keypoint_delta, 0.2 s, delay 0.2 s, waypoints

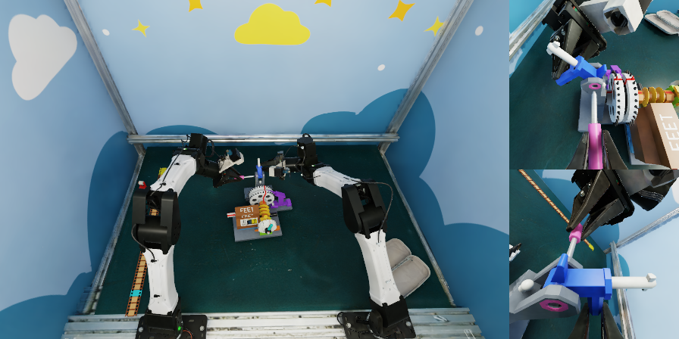R 35 756 624, -99 16 5, -10 -78 62, 12. L -48 745 565, 82 56 14, 16 2 -99, 13. Camera 906, 1 78 63, 100 -2 0

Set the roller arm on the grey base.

R500499500498491509501510493 L501500502501497503502497494
